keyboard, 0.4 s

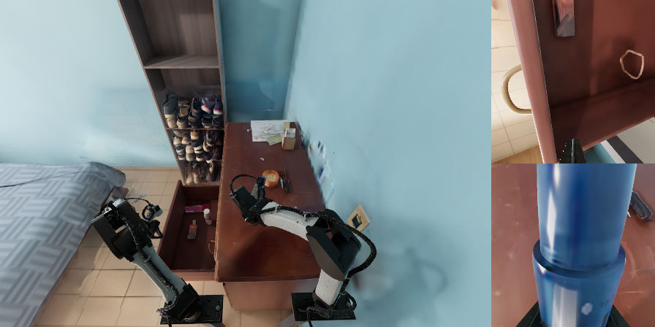R 46 715 478, 16 62 77, 96 9 -27, 45. L -389 835 355, 43 90 3, 90 -43 -3, 0. Camera 839, 0 72 70, 100 0 0

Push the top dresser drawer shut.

R> a44 f6 s14 k6 q1 j3 x10 L> a36 f14 s25 k1 l4
